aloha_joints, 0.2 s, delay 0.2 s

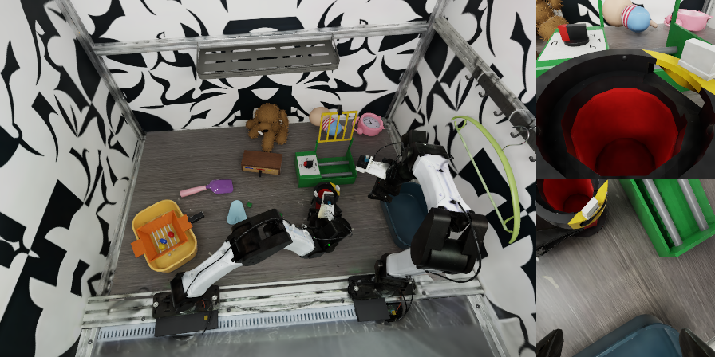R joints -15 79 66 -63 -19 -75, 283 -325 164, 29 24 -93, 86 -49 14, 86. L joints -76 141 82 29 -58 -27, 292 -175 38, 94 -20 -27, -21 -98 1, 62. Camera -181 50 940, 56 -3 -83, -8 -100 -2
[-1.326, 2.455, 1.423, 0.509, -1.006, -0.463, 0.73, -0.270, 1.382, 1.146, -1.096, -0.325, -1.303, 1.00]

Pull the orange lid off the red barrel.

[-1.326, 2.454, 1.419, 0.487, -1.024, -0.472, 0.24, -0.270, 1.382, 1.146, -1.096, -0.325, -1.303, 1.00]
